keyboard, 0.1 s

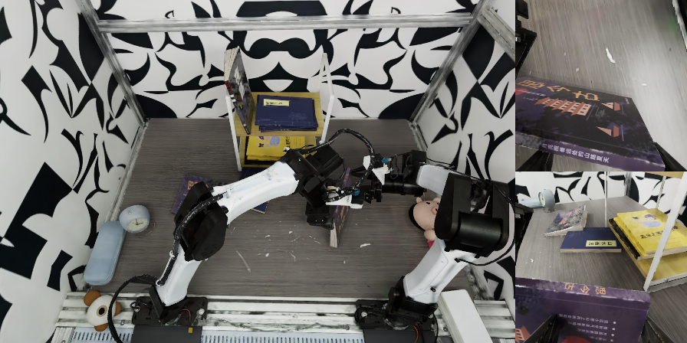R 277 750 476, -91 30 28, 30 4 95, 64. L 192 733 360, 52 85 -10, -23 2 -97, 79. Camera 873, -2 82 57, 100 2 0

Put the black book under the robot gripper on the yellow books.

R> d1 f1 w1 L> f5 s2 k3 e2 x1
